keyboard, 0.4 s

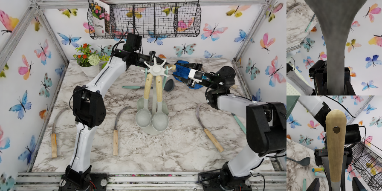R 129 531 492, -94 -15 29, 32 -64 70, 44. L 94 574 549, 95 31 -7, 26 -66 71, 19. Camera 835, -2 83 56, 100 2 0

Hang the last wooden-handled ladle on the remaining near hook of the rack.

R> a14 r3 w4 i1 q2 j1 L> x19
